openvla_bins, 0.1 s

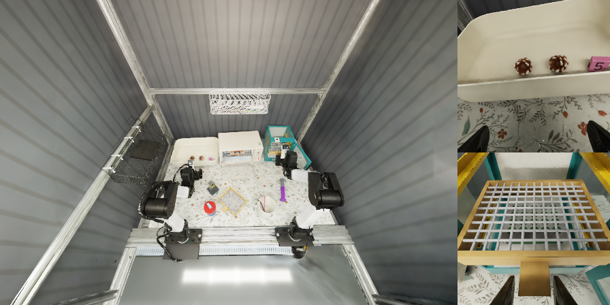R 370 28 968, 3 -38 93, 100 1 -3, 39. L -256 119 950, -11 -42 90, 99 1 13, 93. Camera 882, -1 -63 -77

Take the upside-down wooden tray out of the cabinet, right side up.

128 128 128 128 128 128 109 128 128 128 128 128 128 255
